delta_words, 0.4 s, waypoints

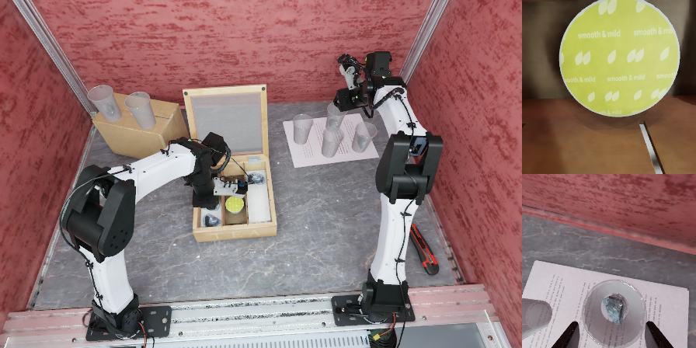R 263 672 732, -24 74 63, 94 2 33, 49. L -152 778 411, 5 100 -1, 6 -1 -100, 27. Camera 821, -1 83 55, 100 1 0

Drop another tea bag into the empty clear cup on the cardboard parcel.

R left 37 up 19 near 47 tipnear 3 ccw 8 tipright 5 open 1 L left 8 up 54 near 1 ccw 1 close 27
